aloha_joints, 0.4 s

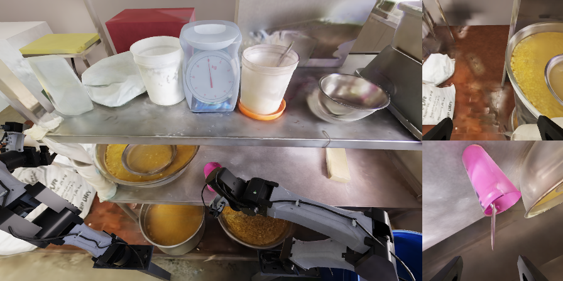R joints 63 70 60 -41 37 -106, 229 -73 223, 75 17 -64, 19 87 46, 59. L joints 64 90 96 -60 50 47, 273 584 324, 85 1 -53, 0 -100 -1, 92. Camera -117 -51 810, 67 4 -74, 4 -100 -3
[1.120, 1.564, 1.673, -1.040, 0.877, 0.820, 1.00, 1.097, 1.224, 1.051, -0.722, 0.645, -1.855, 0.64]

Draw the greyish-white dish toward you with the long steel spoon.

[1.120, 1.564, 1.673, -1.040, 0.877, 0.820, 1.00, 1.042, 1.226, 0.992, -0.576, 0.553, -1.956, 0.65]
